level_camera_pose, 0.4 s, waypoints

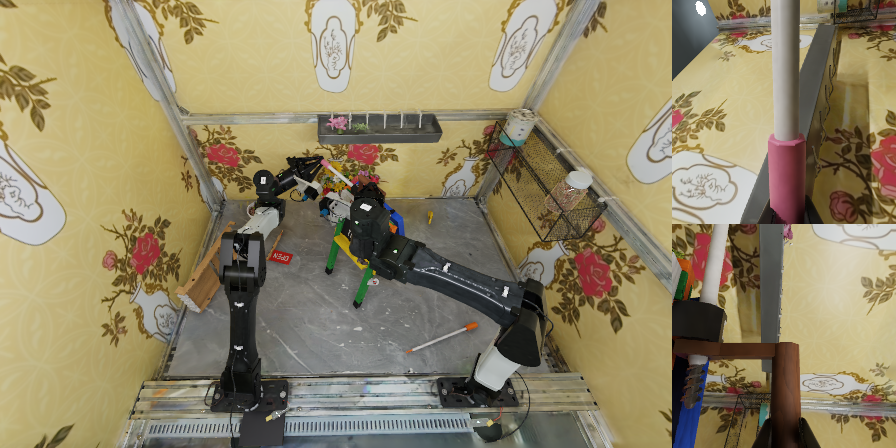R 82 470 516, 17 2 98, -4 -100 3, 15. L -57 531 712, 87 -30 40, 25 95 17, 16. Camera 889, -1 76 65, 100 1 0
R520618379517502598496400503015 L486633428587470540525595517016

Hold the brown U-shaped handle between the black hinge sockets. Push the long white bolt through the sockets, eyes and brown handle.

R520618379517502599499400502000 L491631421590479538517597515000
